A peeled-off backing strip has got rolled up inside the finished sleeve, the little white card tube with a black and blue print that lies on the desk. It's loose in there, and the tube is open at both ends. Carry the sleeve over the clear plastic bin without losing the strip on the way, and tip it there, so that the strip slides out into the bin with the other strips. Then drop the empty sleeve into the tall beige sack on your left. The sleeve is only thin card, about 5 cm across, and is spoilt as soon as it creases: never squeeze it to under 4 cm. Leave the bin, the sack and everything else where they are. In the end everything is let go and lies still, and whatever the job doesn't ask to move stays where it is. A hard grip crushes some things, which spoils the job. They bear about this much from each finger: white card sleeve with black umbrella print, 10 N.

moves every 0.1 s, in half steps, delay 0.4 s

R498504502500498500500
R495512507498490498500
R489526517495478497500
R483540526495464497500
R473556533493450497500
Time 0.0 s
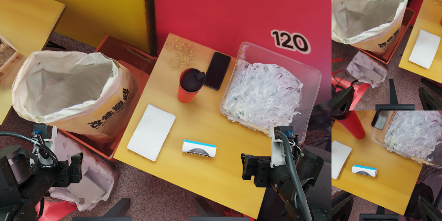C578 R565655251498589546600503499092 L433654253500588547600501498092

R461566536493436497500
R453574535495424497500
R448582532496418499500
R443588527498412502500
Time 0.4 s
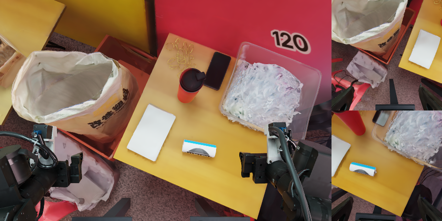C578 R564661254495591541599501510092 L433654253500588547600501498092

R439592522501408504500
R436592515504406507500
R434588507507408511500
R434584500511410514500
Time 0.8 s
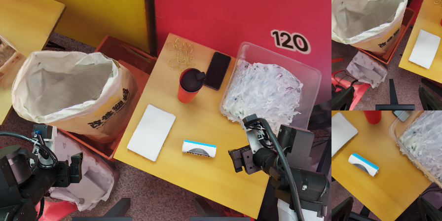C578 R558675260482593532589502545092 L433654253500588547600501498092

R438576496514416515500
R441568491514422515500
R446558488514432517500
R452546488514442515500
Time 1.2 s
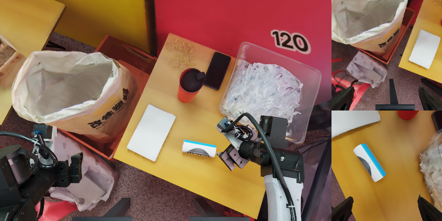C578 R550692261468593520562505578092 L433654253500588547600501498092

R459532491512454516500
R468518495509466512500
R477508497507478511500
R482500500506486509500
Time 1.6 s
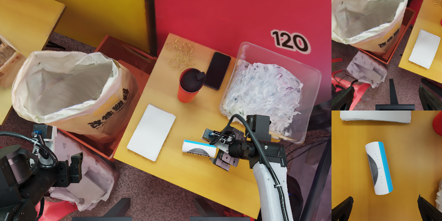C578 R544704259458590510533505594092 L433654253500588547600501498092

R484498502506492507500
R486498503504494507500
R486498501502496508500
R488496503502496508500
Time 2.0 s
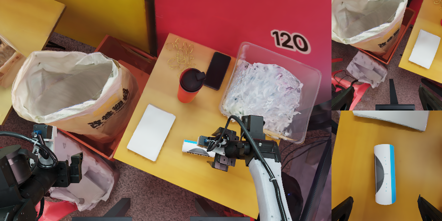C578 R541706258454589507521503598092 L433654253500588547600501498092

R490498502501496506500
R492500502
R496500501
hold
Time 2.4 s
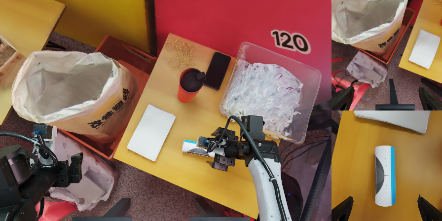C578 R540706258452588507520502598092 L433654253500588547600501498092

hold
hold
hold
R495520503502502500495
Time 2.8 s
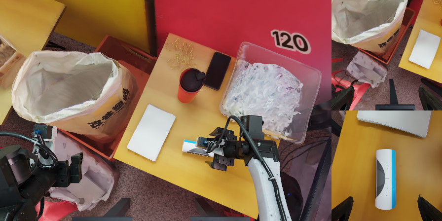C578 R539706258451587507518502598092 L433654253500588547600501498092

R487540505502502498495
R475564497496502499495
R472576494492504500495
R482556492491506498495
R485546489491506498495
R487544497495506497495
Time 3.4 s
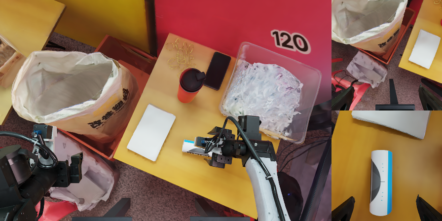C578 R537711261451586510516498599087 L433654253500588547600501498092

R489544496493506497495
R492540492491506498495
R498526492493506497495
R501518494495506497495
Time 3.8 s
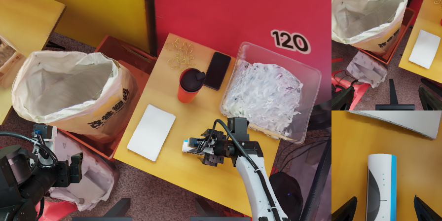C578 R533720261450586510516498599079 L433654253500588547600501498092

R503510495495504497495
R503508495495504497495
R503506497495504497495
R503504497497504497495
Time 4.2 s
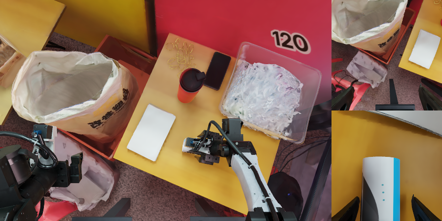C578 R532725260450586509517500599072 L433654253500588547600501498092

R503504497497504497495
R503504497497504497495
R503502497497504497495
R503502497498502498495
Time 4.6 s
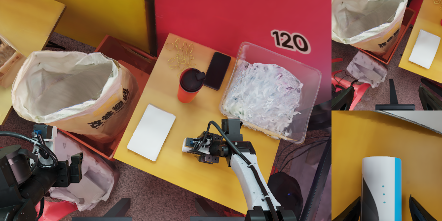C578 R532725260450586508517501599065 L433654253500588547600501498092

R503502497500502498495
R502500498500500500495
R502500498500500500495
R500498502500500500495
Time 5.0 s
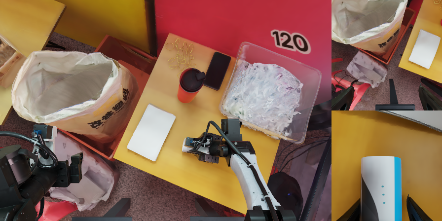C578 R532725260451587508519501598057 L433654253500588547600501498092

R500496502500500500495
R500496502502500500495
R501496504502500500495
hold
